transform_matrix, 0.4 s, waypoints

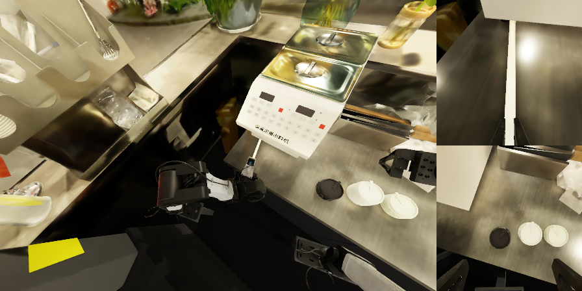R 277 -353 319, 47 -1 -88, 0 -100 1, 94. L 270 34 13, 83 -5 -56, -9 -99 -5, 11. Camera 34 15 729, 40 27 -88, 30 -94 -15
right matrix: 0.883 -0.004 0.469 0.277 0.000 -1.000 -0.008 -0.353 0.469 0.007 -0.883 0.319; gripper: 0.094
left matrix: 0.552 -0.090 0.829 0.270 -0.090 -0.995 -0.048 0.034 0.829 -0.048 -0.557 0.013; gripper: 0.011

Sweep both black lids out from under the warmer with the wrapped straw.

right gripper: 0.095
left matrix: 0.604 -0.152 0.783 0.295 -0.116 -0.988 -0.102 0.014 0.789 -0.029 -0.614 0.019; gripper: 0.000
